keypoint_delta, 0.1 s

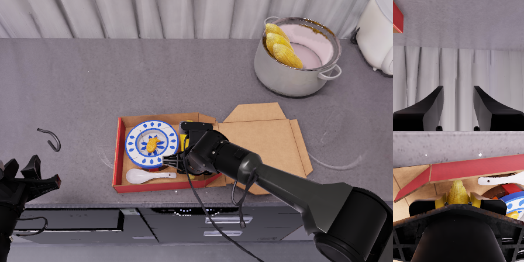R -11 668 296, -17 95 26, -98 -17 -2, 36. L -348 508 230, -18 39 90, -98 0 -20, 37. Camera 711, 0 85 52, 100 0 0

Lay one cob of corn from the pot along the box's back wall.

R501508501464495499536507501 L500500500504500501496500499
